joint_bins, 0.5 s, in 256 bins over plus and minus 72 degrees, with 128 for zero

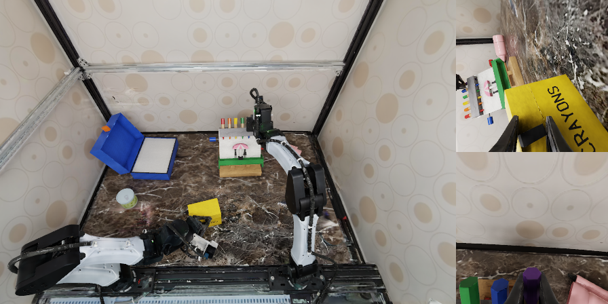R joints 14 117 101 -7 11 4, 602 -190 257, 91 4 -40, 4 -100 0, 15. L joints -65 74 16 29 -15 81, 181 20 99, 59 -65 -47, -32 35 -88, 29. Camera -127 -55 897, 64 -1 -77, -1 -100 0

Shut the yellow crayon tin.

128 128 128 127 128 128 0 124 135 125 140 120 134 75
